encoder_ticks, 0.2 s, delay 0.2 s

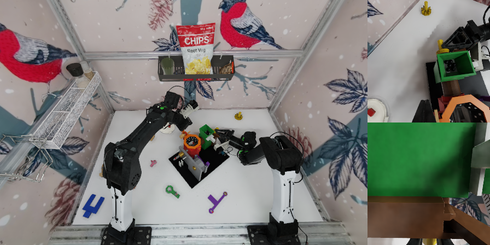R joints 6 131 55 75 -45 -93, 483 -131 80, 62 78 -2, 1 1 100, 18. L joints -24 117 108 -42 25 27, 465 29 191, 35 -61 -71, -87 -50 0, 0. Camera -51 62 798, 65 0 -76, -1 -100 -1
2116,3540,2669,2898,1534,995,18,1778,3381,3279,1569,2331,2361,0

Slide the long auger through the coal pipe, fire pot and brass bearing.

2130,3536,2654,2917,1550,994,0,1778,3381,3279,1569,2331,2361,0
